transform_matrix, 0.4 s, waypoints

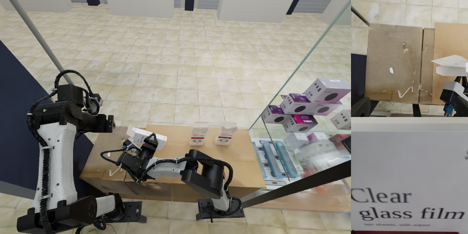R 293 93 149, 96 -17 -23, 15 -39 91, 81. L 281 279 305, 47 -2 -88, -3 -100 1, 94. Camera -73 -13 803, 62 -3 -78, -3 -100 1
right matrix: 0.248 0.153 0.957 0.293 0.905 -0.390 -0.172 0.093 0.347 0.908 -0.235 0.149; gripper: 0.081
left matrix: 0.884 -0.028 0.466 0.281 -0.019 -1.000 -0.024 0.279 0.466 0.013 -0.884 0.305; gripper: 0.094

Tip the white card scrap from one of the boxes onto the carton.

right matrix: 0.239 0.180 0.954 0.293 0.819 -0.566 -0.099 0.037 0.522 0.805 -0.282 0.170; gripper: 0.079
left matrix: 0.884 -0.029 0.466 0.280 -0.019 -1.000 -0.025 0.279 0.467 0.013 -0.884 0.305
